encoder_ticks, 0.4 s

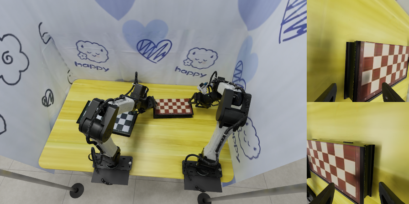R joints -12 113 76 -53 -38 -14, 369 -203 61, 12 60 -79, 7 -80 -60, 65. L joints -20 91 45 -8 19 -43, 333 51 62, 40 -50 -77, 15 -79 59, 65. Camera -185 24 889, 55 2 -83, 7 -100 2
1913,3339,2918,1440,1617,1893,65,1820,3089,2559,1957,2269,1564,65

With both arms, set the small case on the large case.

1914,3336,2918,1442,1620,1894,66,1813,3111,2563,1993,2262,1582,66
